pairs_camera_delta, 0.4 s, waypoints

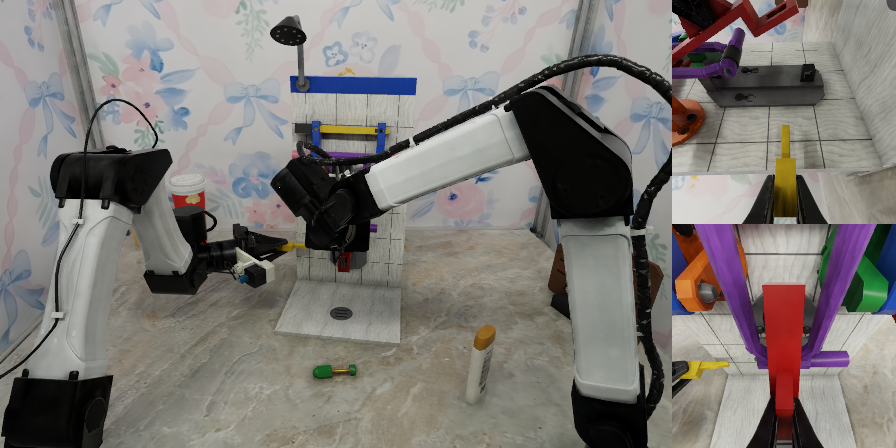R 14 15 751, 13 7 99, 99 6 -14, 10. L -113 46 850, 92 -13 37, -3 92 40, 13. Camera 484, 1 -92 -40

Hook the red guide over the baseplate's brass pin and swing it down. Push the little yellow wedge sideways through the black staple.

R: position x=+0 y=-1 z=-1 rotation rx=+0.2 ry=+0.0 rz=-0.1 grip=-10 | L: position x=+0 y=+2 z=-3 rotation rx=+0.9 ry=+1.5 rz=+1.1 grip=-13
